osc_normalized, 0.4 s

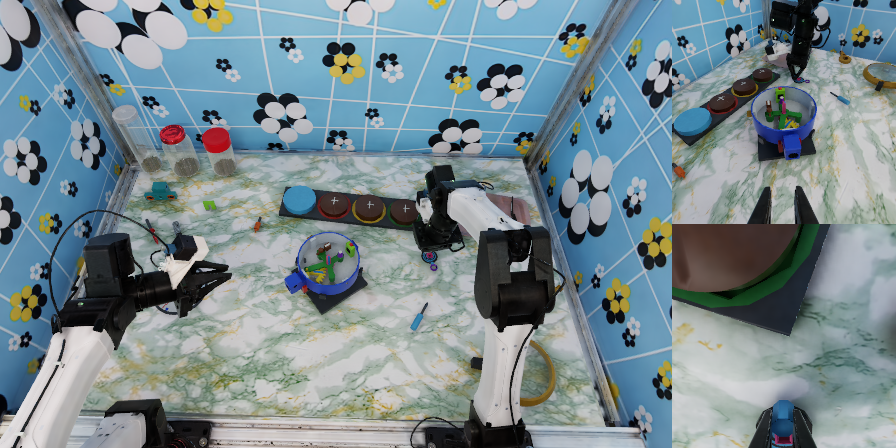R 431 -253 20, 11 2 -99, 20 -98 0, 13. L 250 177 215, 44 -83 -34, -88 -47 1, 15. Camera -93 -31 884, 56 1 -83, 2 -100 1

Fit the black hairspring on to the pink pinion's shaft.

[0.008, 0.005, 0.017, 0.000, 0.000, 0.000, 1.00, 0.000, 0.000, 0.000, 0.000, 0.000, 0.000, 0.69]
